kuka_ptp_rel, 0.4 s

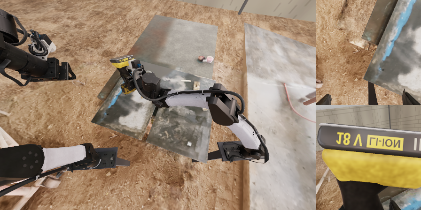R joints 61 145 111 36 17 9, 388 217 217, 71 70 4, 69 -70 -18, 44. L joints 14 78 97 -85 6 10, 272 428 316, 43 0 -90, 4 -100 1, 82. Camera -48 83 648, 49 -5 -87, -5 -100 2

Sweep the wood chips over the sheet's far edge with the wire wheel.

R: PTP_REL {A1 0.01, A2 -0.02, A3 -0.15, A4 0.11, A5 -0.01, A6 0.01}
R: GRIP(0.0)
L: GRIP(82.4)
